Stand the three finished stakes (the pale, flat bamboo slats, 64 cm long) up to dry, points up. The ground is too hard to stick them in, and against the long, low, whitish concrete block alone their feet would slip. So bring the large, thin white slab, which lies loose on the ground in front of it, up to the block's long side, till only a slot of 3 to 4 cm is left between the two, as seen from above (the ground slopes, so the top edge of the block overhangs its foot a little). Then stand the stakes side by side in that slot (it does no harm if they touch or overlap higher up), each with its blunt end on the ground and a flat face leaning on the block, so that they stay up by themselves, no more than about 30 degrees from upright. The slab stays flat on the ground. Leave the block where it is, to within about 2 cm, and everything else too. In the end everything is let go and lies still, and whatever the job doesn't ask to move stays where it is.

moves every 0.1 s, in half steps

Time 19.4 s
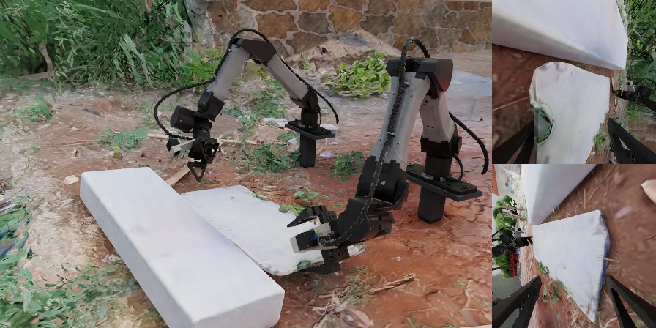C519 R468614561511558419460577549094 L525617452424553538473422556094

L505548538514512495500
L506548537514512495500
L508546539512510496500
L506542540512510496500
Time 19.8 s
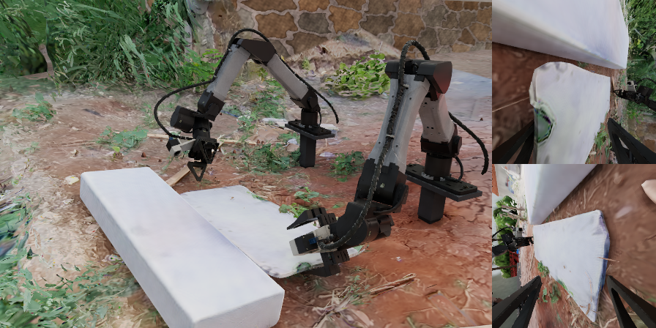C519 R468614561511558419460577549094 L525618451425554539473422556094

L506540540512510496500
L506540540512510496500
L506540540512510496500
L508540539512510496500
L506540540512510496500
L506540540512510496500
L508540536512510496500
L511538534512510496500
L515534529511510495500
L519532523511508495500
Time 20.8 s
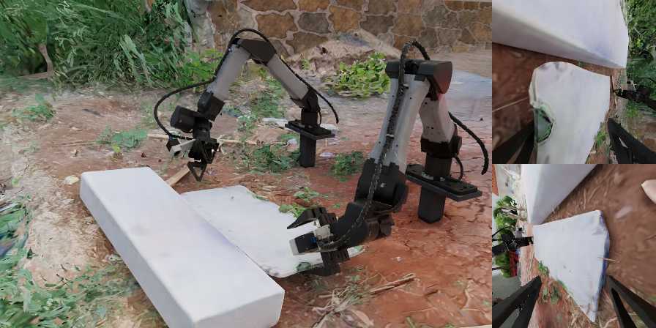C519 R468614561511558419460577549094 L526618452425553539473422556094

L519534523511508495500
L523534518510506493500
L524534513508506494500
L521534512507504493500
